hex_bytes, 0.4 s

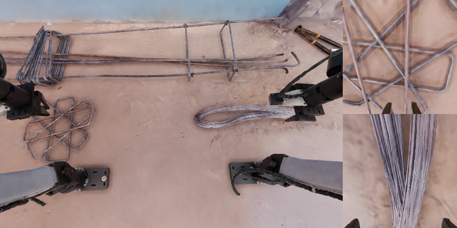R 419 490 166, -5 100 -4, 1 4 100, 81. L -403 482 149, 2 100 -4, -25 5 97, 21. Camera 567, 3 96 28, 100 -3 0

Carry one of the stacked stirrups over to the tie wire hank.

7F57F29E58037FF80A25D96A7EFA308037FF7C7C8C
